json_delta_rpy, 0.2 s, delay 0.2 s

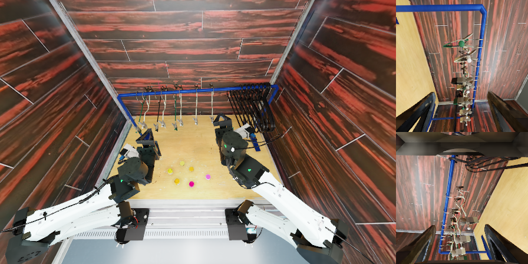R 316 -168 399, 100 0 -8, -7 -24 -97, 89. L 275 145 348, 100 5 3, -3 -2 100, 90. Camera -47 -63 796, 62 0 -79, -1 -100 0

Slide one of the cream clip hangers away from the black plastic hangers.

{"right": {"position": {"x": -2.2, "y": 10.4, "z": -12.2}, "rotation": {"roll": -1.7, "pitch": 0.8, "yaw": 1.5}, "grip": 0.99}}
